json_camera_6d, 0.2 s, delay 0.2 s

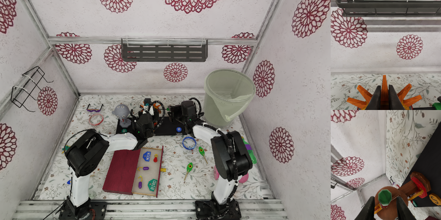R 25 1 942, -54 -30 79, 0 94 35, 32. L -83 -31 899, 1 -77 64, 100 2 2, 10. Camera 887, 1 -64 -77
{"right": {"position": [0.025, 0.001, 0.942], "rotation": [0.841, -0.187, 0.507, -0.003, 0.936, 0.351], "gripper": 0.032}, "left": {"position": [-0.083, -0.031, 0.899], "rotation": [0.028, -0.642, -0.767, 1.000, 0.022, 0.018], "gripper": 0.010}}

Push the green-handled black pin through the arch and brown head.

{"right": {"position": [0.025, 0.001, 0.942], "rotation": [0.841, -0.188, 0.507, -0.004, 0.936, 0.352], "gripper": 0.027}, "left": {"position": [-0.083, -0.030, 0.899], "rotation": [0.028, -0.642, -0.767, 1.000, 0.023, 0.018], "gripper": 0.000}}
